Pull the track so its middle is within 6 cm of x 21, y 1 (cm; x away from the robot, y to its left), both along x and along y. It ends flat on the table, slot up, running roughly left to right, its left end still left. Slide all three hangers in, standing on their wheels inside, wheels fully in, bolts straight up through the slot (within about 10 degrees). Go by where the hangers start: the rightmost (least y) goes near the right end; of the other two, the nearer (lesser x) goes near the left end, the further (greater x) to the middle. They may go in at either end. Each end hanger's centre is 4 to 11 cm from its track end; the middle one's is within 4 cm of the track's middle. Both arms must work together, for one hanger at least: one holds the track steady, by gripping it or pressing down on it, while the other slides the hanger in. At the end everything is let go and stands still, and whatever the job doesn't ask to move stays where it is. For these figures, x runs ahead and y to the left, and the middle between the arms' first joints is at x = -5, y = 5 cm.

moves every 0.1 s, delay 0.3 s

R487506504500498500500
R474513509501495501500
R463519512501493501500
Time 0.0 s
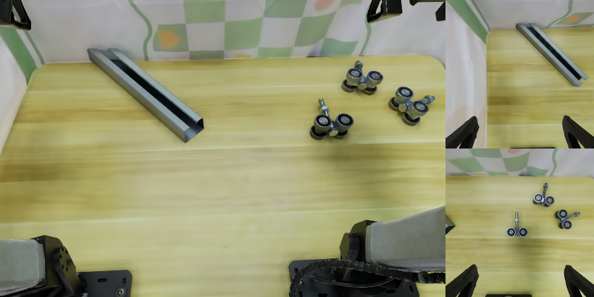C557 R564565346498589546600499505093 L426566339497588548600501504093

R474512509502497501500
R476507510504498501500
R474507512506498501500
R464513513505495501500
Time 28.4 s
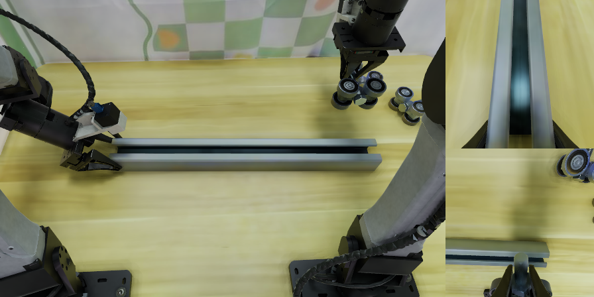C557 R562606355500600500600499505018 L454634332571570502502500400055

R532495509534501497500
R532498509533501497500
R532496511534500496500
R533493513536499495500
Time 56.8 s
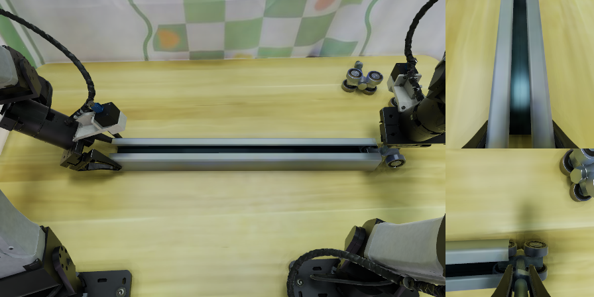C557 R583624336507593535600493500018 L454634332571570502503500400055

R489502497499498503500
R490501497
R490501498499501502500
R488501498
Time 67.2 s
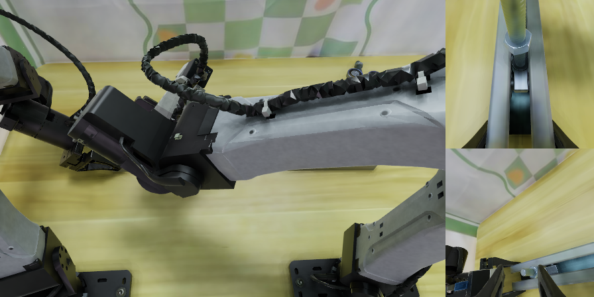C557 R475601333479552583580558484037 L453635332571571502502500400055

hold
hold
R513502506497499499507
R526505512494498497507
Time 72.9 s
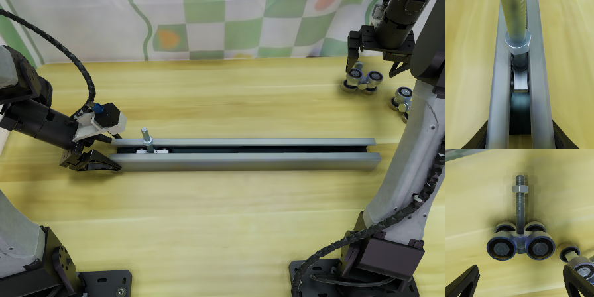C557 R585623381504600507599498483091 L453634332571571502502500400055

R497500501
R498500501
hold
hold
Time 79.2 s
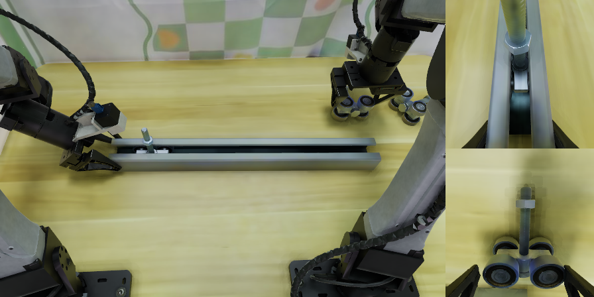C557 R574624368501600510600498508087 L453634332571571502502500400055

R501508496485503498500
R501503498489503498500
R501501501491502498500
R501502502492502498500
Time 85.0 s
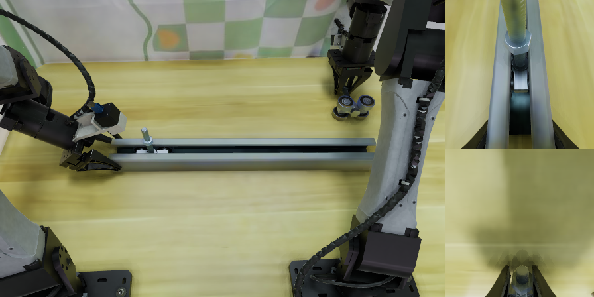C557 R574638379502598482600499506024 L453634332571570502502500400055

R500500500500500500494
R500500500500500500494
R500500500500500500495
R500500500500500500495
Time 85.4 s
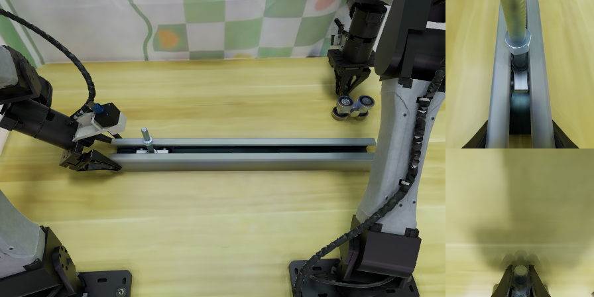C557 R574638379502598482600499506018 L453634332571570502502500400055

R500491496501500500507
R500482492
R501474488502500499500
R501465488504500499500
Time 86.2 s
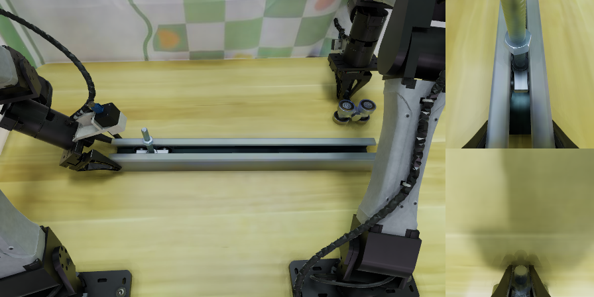C557 R574637374501598479600500506018 L453634332571570502502500400055

R502444479511499498500
R501447479511499498500
R501458487509499498500
R501468494507499498500
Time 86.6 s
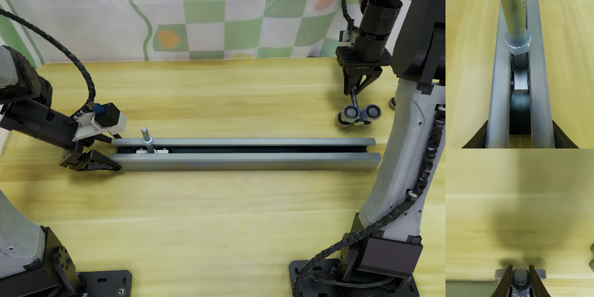C557 R575628370502599485600499505018 L453634332571570502502500400055

R501476499505499499500
R500480498504499499500
R500480498504499499500
R500480498504499499500
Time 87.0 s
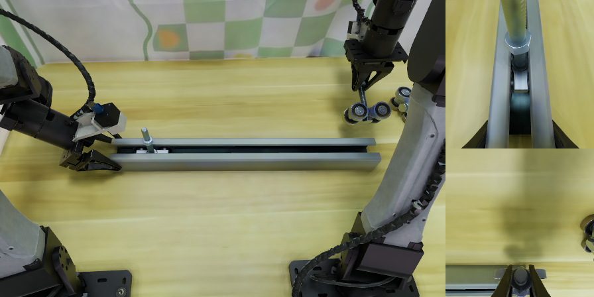C557 R575621366503599490600498505018 L453634332571570502502500400055

R500481498504499499500
R500484498503499499500
R500490498
R500497498
hold
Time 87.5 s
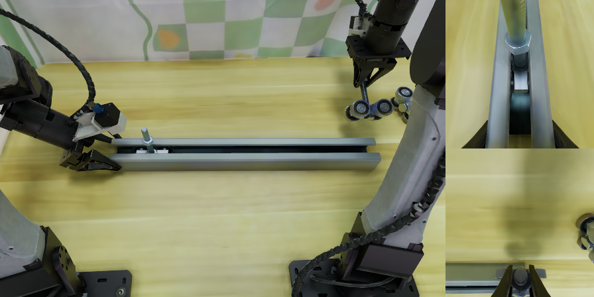C557 R575618366503600493600497505018 L453634332571570502502500400055

R501501502
R501501502
R501501502
R501501502
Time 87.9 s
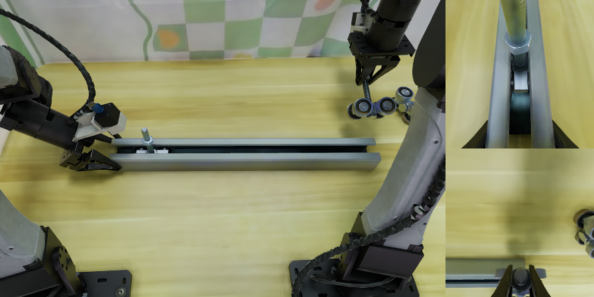C557 R575616365503600493600497506018 L453634332571570502502500400055

R501501502
R501501502
R501501502
R501501502
R501501502
R500501502
R500502501
R500503500
R500503500
R500503500
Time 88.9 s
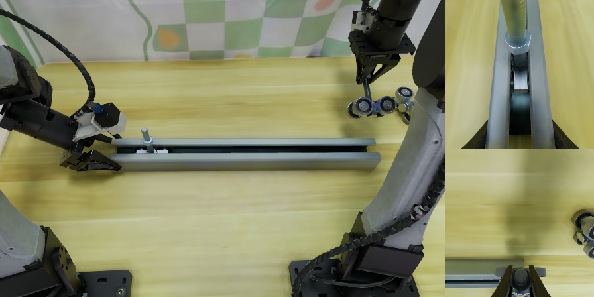C557 R575615366504600494600496506018 L453634332571570502502500400055

R504491497503501500500
R508478493507502500500
R515474488512503500500
R518470483517504499500
R519478480521504499500
R519488483525503499500
R521498486527503499500
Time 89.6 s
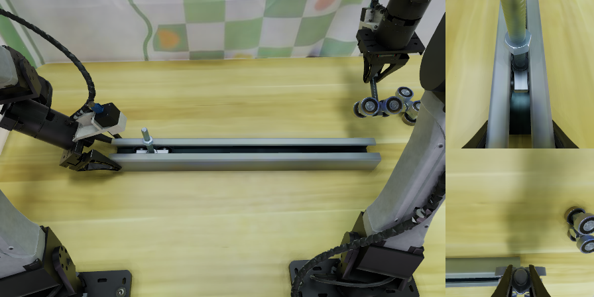C557 R579612364505600498600495503018 L453634332571570502502500400055

R524501492530503499500
R526500497532502498500
R526498501534501497500
R527495504536501496500
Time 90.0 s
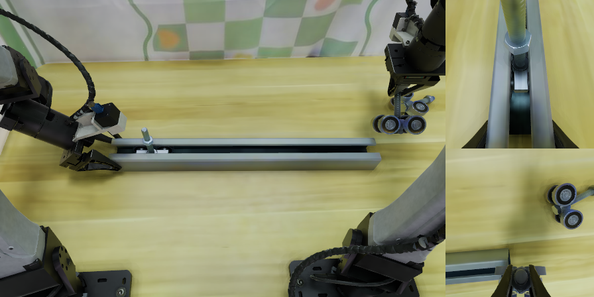C557 R586611351507599514600494495018 L453634332571570502502500400055

R527493505537500496500
R528491506537500495500
R527488508536499494500
R520484515531496493500
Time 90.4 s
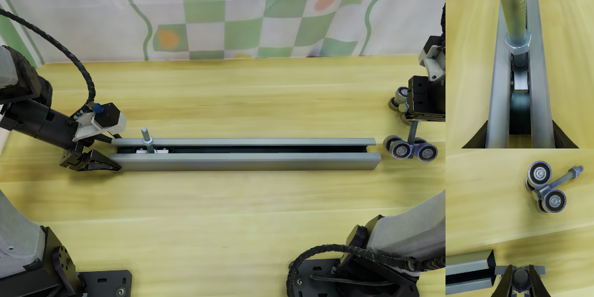C557 R595617341509593537599496484018 L453634332571570502502500400055

R516481517532496492500
R514480516533496491500
R511479515530496492500
R505479515526497492500
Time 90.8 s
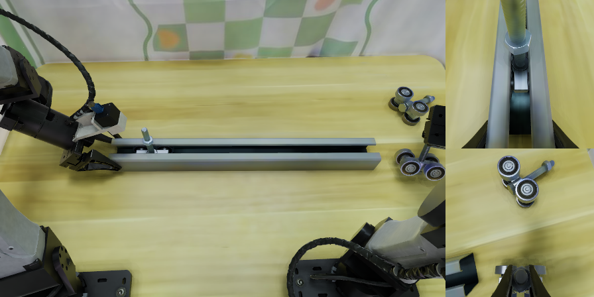C557 R602620336513584553597499477018 L453634332571570502502500400055

R496481517522496493500
R491482516521496494500
R491483514519497495500
R492484514518497496500
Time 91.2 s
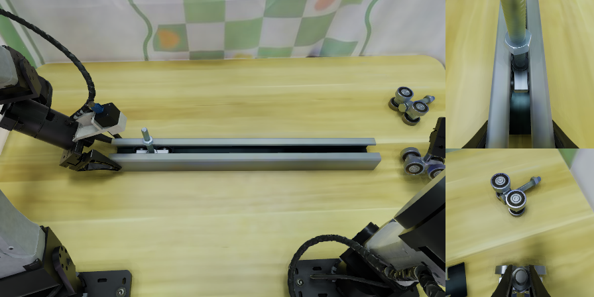C557 R604620335517574565597500475018 L453634332571570502502500400055

R491485513517497496500
R491485512517497497500
R492486512514497497500
R494486512512496498500
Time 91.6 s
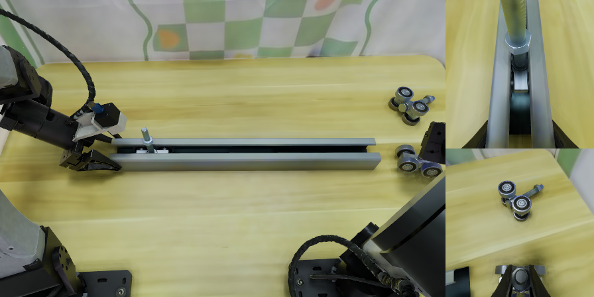C557 R602620336519567572597499474018 L453634332571570502502500400055

R496486512511496498500
R496486512510496498500
R496486512510496497500
R496486512510496497500
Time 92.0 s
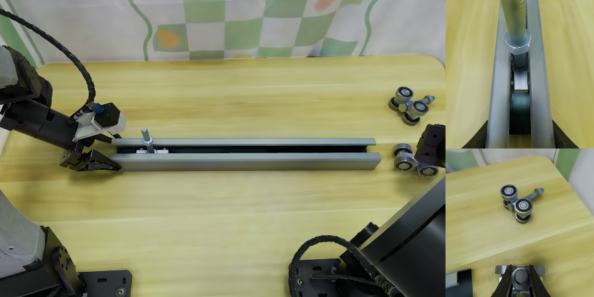C557 R601620336521564574596500473018 L453634332571570502502500400055

R497486511509496497500
R499486510508497497500
R502487508506498496500
R504487507505498495500
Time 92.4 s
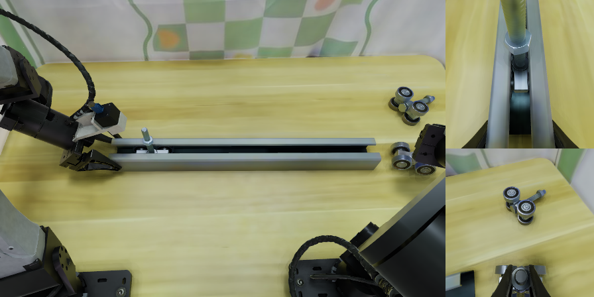C557 R600620336519562576597502474018 L453634332571570502502500400055

R505489505504499495500
R504492503503500496500
R503495502502500497500
R502498501
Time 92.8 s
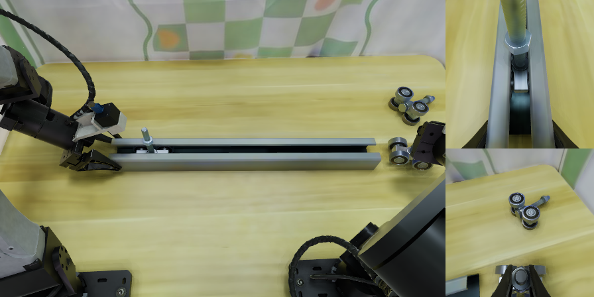C557 R599618338518558579597502476018 L453634332571570502502500400055

hold
R500502499
R500502499
R500502499
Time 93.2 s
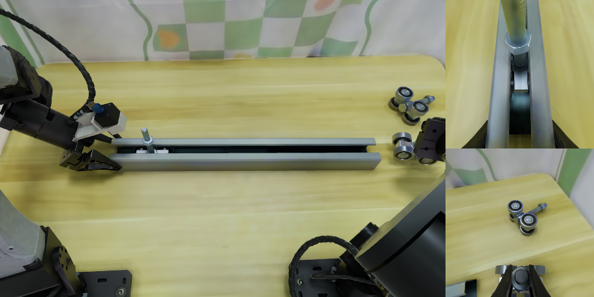C557 R600616339520555581597500477018 L453634332571570502502500400055

R500502499
R500502499
R500502499
R500502499
R500502499
R500502499
R500502499
R495503497
R491504495498500501500
R489504495
R490501496
R492501496
R493503495498501501500
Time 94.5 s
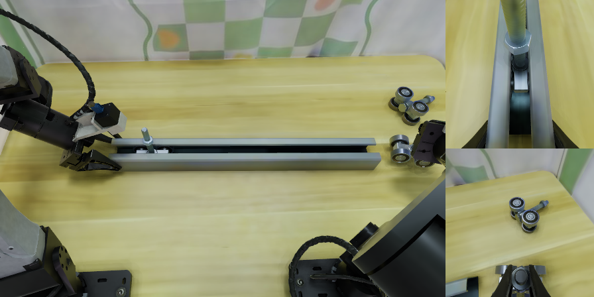C557 R598617338518556581597501477018 L453634332571570502502500400055

R493503495
R494503496
R496503496
R499502497
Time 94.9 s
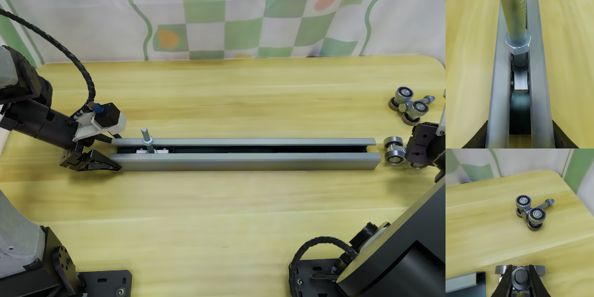C557 R595617337517556581598501479018 L453634332571570502502500400055

R501501498
R501501498
R502500498
R501500499
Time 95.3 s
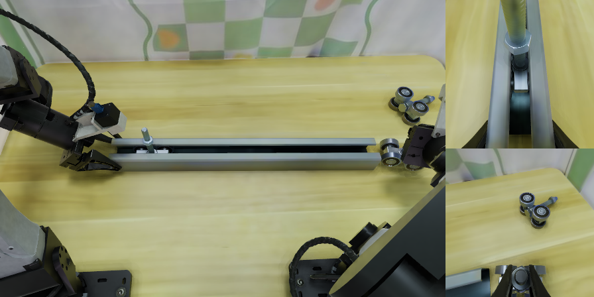C557 R594618337516557581598501479018 L453634332571570502502500400055

hold
hold
hold
hold
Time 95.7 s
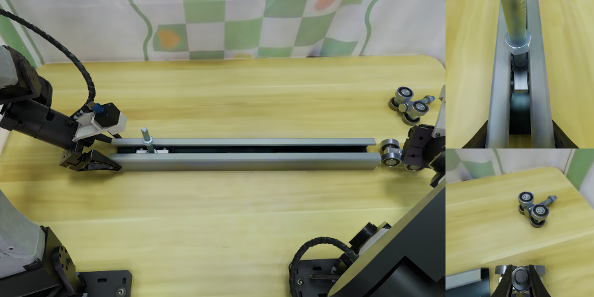C557 R594618336517557580598501478018 L453634332571570502502500400055

hold
hold
hold
R498501500
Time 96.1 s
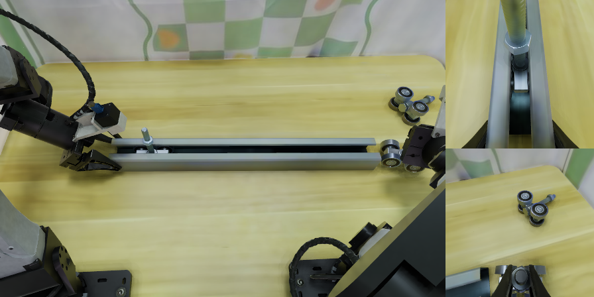C557 R594618336518558579597501477018 L453634332571570502502500400055

R495502499502500499500
R493504499503500499500
R494504499503501498500
R497500500502501498500
R498498499
R497499497
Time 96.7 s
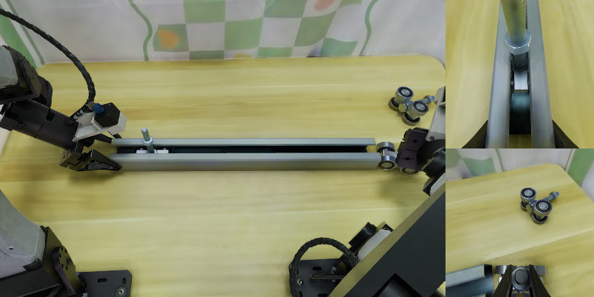C557 R591620335518557580597501477018 L453634332571570502502500400055

R495501495
R495503496
R494504498499498501500
R493505500499495501500
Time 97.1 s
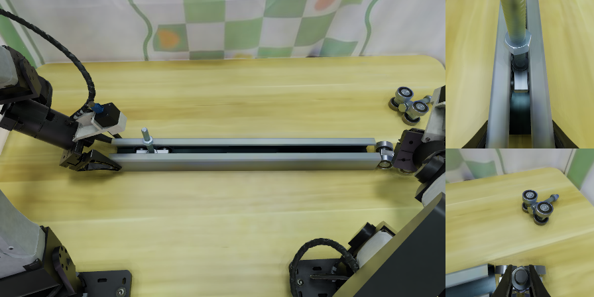C557 R591619335520555581597500477018 L453634332571570502502500400055

R490505502499492501500
R488505503499490502500
R486505504499488502500
R487504504499490502500
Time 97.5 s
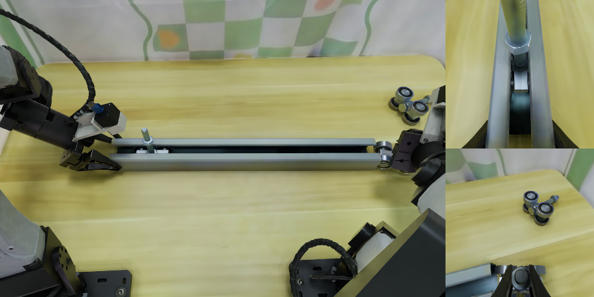C557 R590618335519554582598499478018 L453634332571570502502500400055

R488501504499490501500
R487500504500489501500
R485500505499488502500
R484500505499487503500
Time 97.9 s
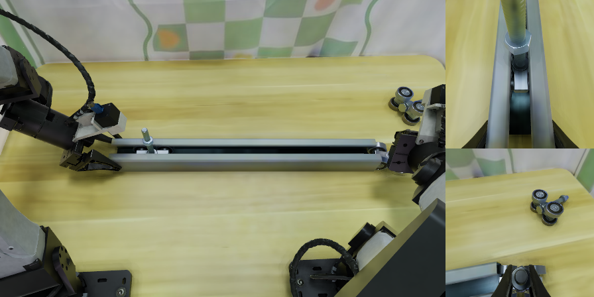C557 R588619335514555582599499484018 L453634331571570502502500400055

R483500505499487503500
R484500504500488503500
R484500503500490503500
R484500503500492503500
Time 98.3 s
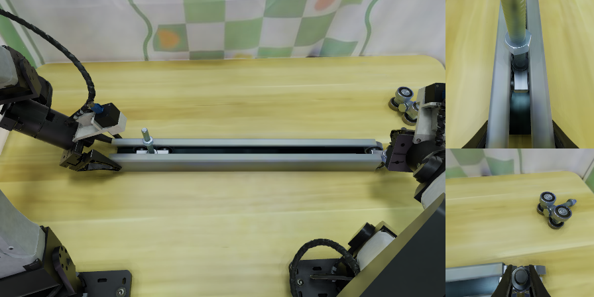C557 R585619336509555583600498491018 L453634331571570502502500400055

R483500502499493503500
R484499501499494503500
R485500500499496502500
R490500500500497502500
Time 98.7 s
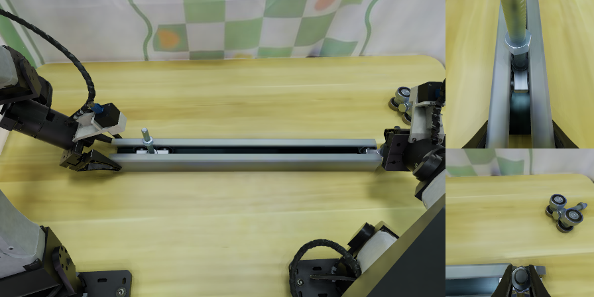C557 R582619337502555584600498499018 L453634331571570502502500400055

R491500500
R492502499
R490502499499501502500
R490502499
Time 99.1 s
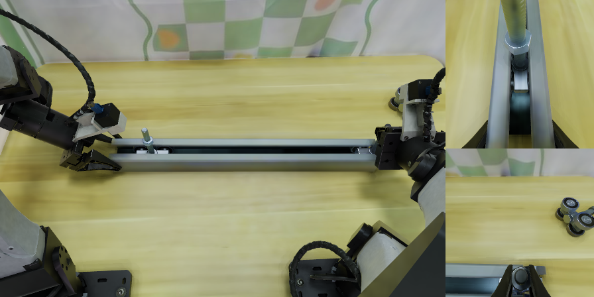C557 R578619338499555584600499502018 L453634331571570502502500400055

R491502499
R490503499
R492503499
R493502499
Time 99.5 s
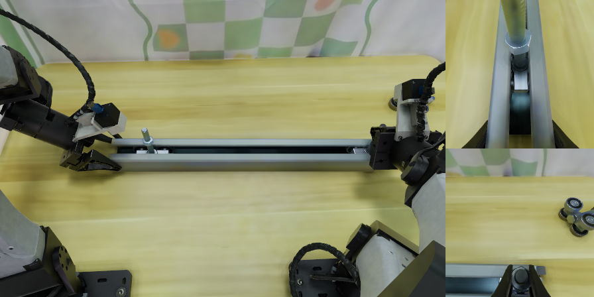C557 R576618338499555584600499502018 L453634331571570502502500400055

R497502499
R500502499
R501502499
R501502499
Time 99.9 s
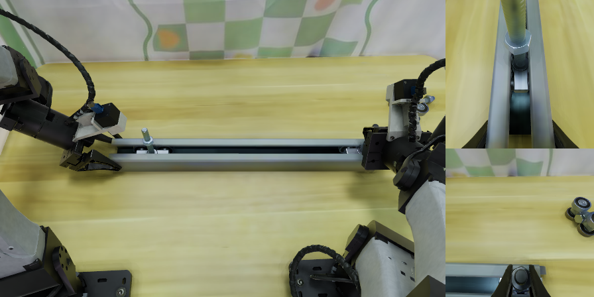C557 R572618337498555583600500502018 L453634331571570502502500400055

hold
hold
hold
hold
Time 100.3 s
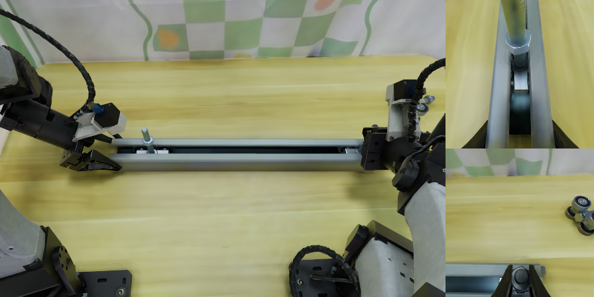C557 R572619337498555583600500502018 L453634331571570502502500400055

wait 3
R500501500500501500521
R500501500500501500521
R500503499499501500513
R498507497497500501500
R498509496496500502500
R498508496496500502500
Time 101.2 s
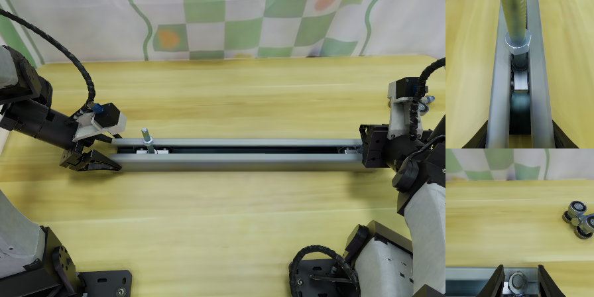C557 R573617338500553585600499501037 L453634331571570502502500400055

R497509498494502508500
R496509501493505515500
R496508504492507521500
R498503507493508523500
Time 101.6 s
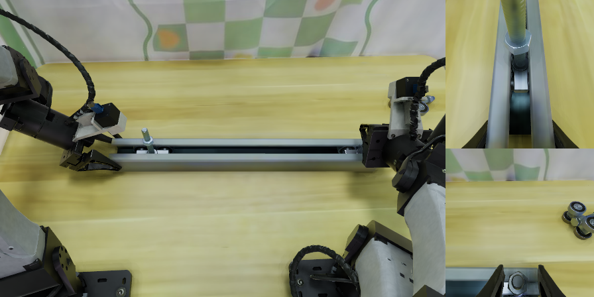C557 R573617338500553585600499501037 L453634331571570502502500400055

R499497510495508523500
R497496510496508524500
R495496510496508525500
R495496510496507526500
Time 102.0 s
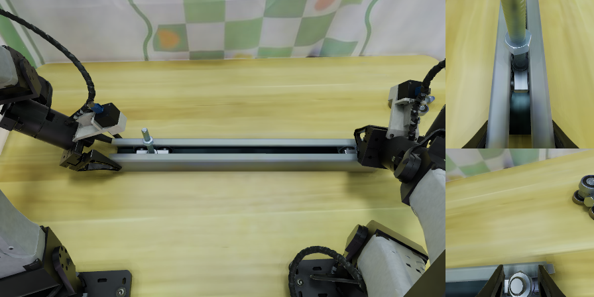C557 R572622338494561579598518493037 L453634331571570502502500400055

R491495508498505519500
R487494505500502512500
R477492503502501506500
R468493502502500504500
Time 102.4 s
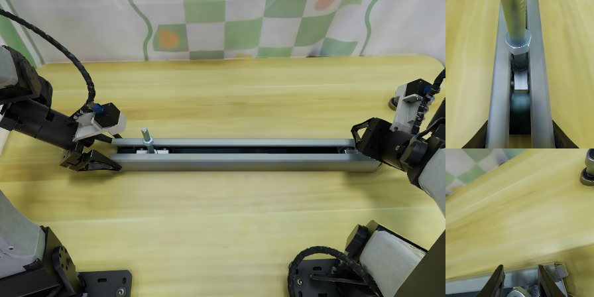C557 R571624340487565575591539483037 L453634331571570502502500400055

R460496499501501504500
R460499498500503504500
R465501498500505504500
R467502498500507504500
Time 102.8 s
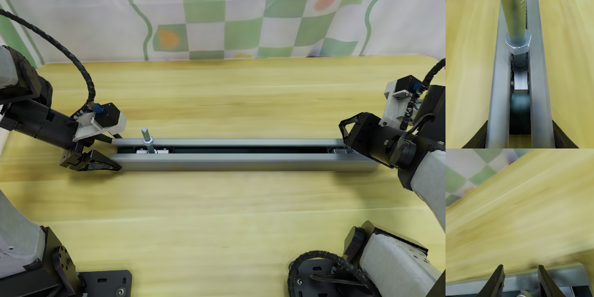C557 R563622342482563576589544484038 L453634331571570502502500400055

R468502499500508504500
R470502499500508503500
R471500501501509503500
R470499502502510503500
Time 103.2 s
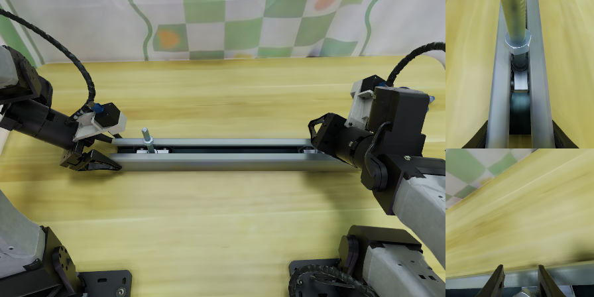C557 R546622340478562576588546488038 L454634332571570502502500400055

R471498503502509503500
R470497505502509504500
R469494506504510504500
R467489508505509504500
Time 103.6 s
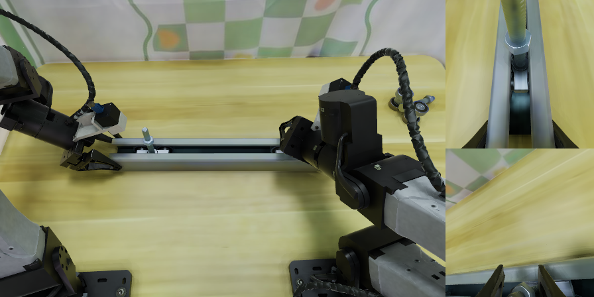C557 R532623338477562575588547488038 L454634332571570502502500400055

R465488508505508506500
R465489507504507506500
R471490506504507506500
R476491506504506505500
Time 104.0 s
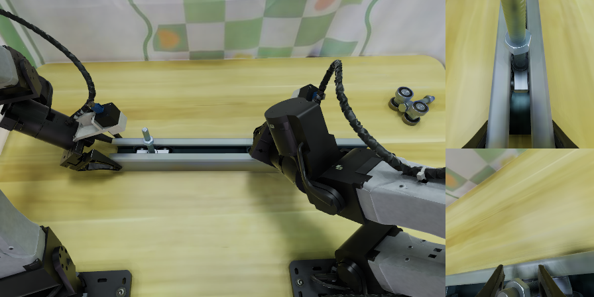C557 R520624338480562576587547485038 L454634332571570502502500400055

R486491507504505505500
R491491507503504504500
R497486495503503503500
R500481484503502503500
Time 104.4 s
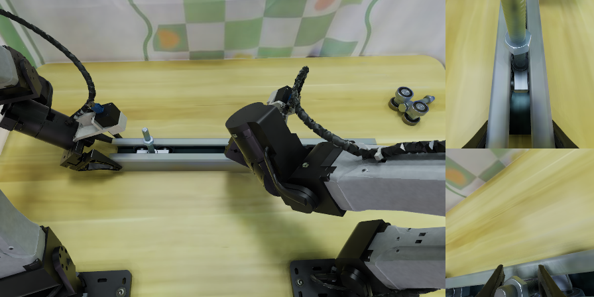C557 R513624338481560577586548484038 L454634332571570502502500400055

R505464481502501502500
R512452484502503501500
R526447498500504498500
R536451506499504495500
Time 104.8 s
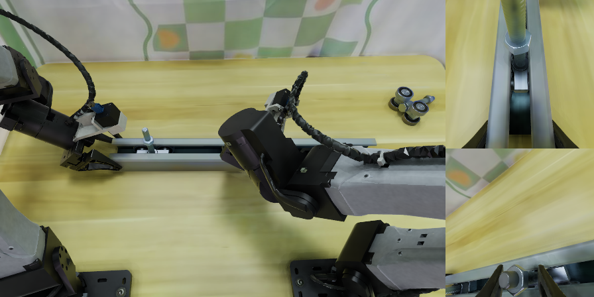C557 R511619334477558579584553485038 L454634332571570502502500400055

R533474506497503492500
R520494500496500491500
R506507495495496492500
R503505497496497494500
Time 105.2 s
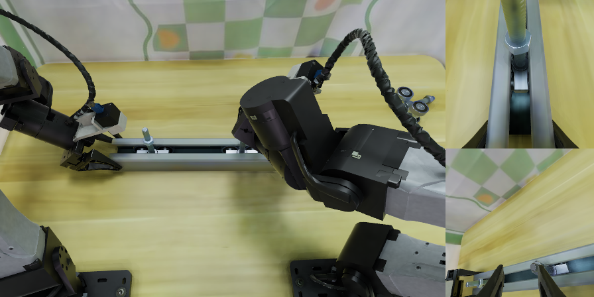C557 R517601335479553582579558483038 L454634332571570502502500400055

R502501499498498496500
hold
R501497501
R500496502
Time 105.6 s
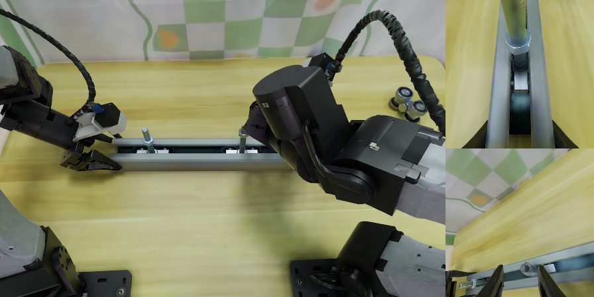C557 R519602334481558579583553482038 L454634332571570502502500400055

R500497502
R500498502
hold
hold
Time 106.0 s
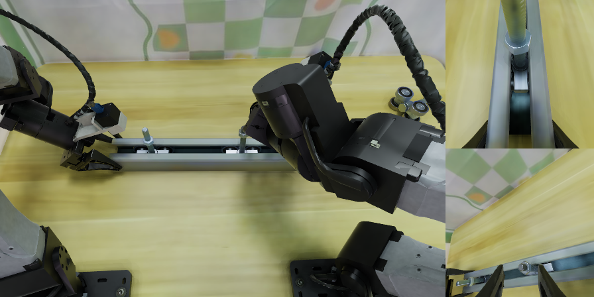C557 R520602334481558579584551483038 L454634332571570502502500400055

hold
hold
R514502505497503501505
R528505510494506500505
